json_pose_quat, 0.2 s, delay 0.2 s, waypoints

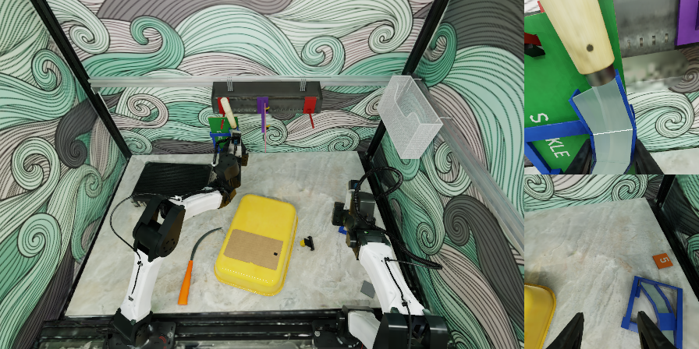R 345 -334 170, 80 -7 -60, -11 -99 -2, 46. L 594 43 241, 100 1 7, 2 -99 -17, 35. Camera -126 -55 908, 64 0 -77, -1 -100 0
{"right": {"position": [0.345, -0.334, 0.170], "rotation": [0.014, 0.893, -0.056, 0.446], "gripper": 0.046}, "left": {"position": [0.594, 0.043, 0.241], "rotation": [0.066, -0.679, 0.054, -0.729], "gripper": 0.035}}

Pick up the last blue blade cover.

{"right": {"position": [0.343, -0.358, 0.068], "rotation": [0.055, 0.943, -0.199, 0.260], "gripper": 0.040}, "left": {"position": [0.592, 0.043, 0.241], "rotation": [0.069, -0.682, 0.054, -0.726], "gripper": 0.048}}
